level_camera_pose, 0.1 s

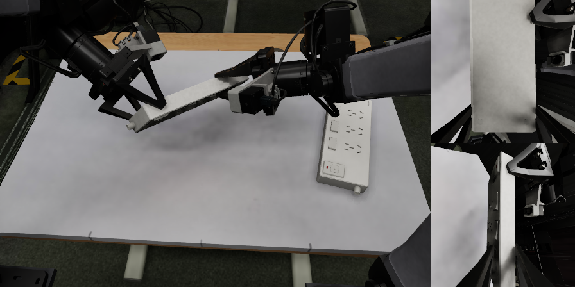R 1 409 410, -94 29 20, -16 -86 49, 34. L -125 401 351, 70 60 -38, 51 -80 -32, 88. Camera 552, -3 82 57, 100 4 0
R500602352406529520484414549034 L469600338570560462551420468088

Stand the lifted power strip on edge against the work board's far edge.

R500602352406529520484414549000 L469600338570560462551420468051
